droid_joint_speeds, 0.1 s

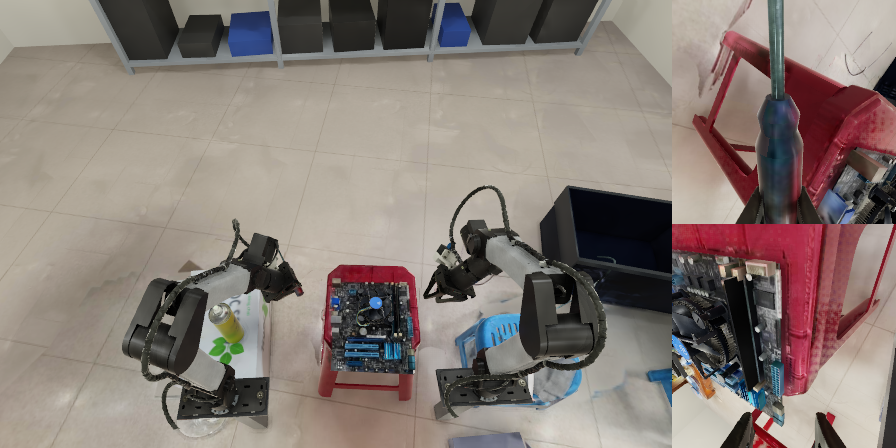R joints 0 86 49 -61 -33 1, 204 -216 535, -12 55 -83, -9 -84 -54, 39. L joints -20 89 40 -18 22 -50, 270 145 490, 21 -48 -85, 37 -77 52, 20. Camera -162 30 1423, 56 0 -83, -4 -100 -2

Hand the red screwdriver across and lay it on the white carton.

[-0.43, -0.06, -0.30, 0.17, 0.27, -0.30, 0.60, 0.20, 0.40, 0.11, 0.13, -0.22, -0.21, 0.86]
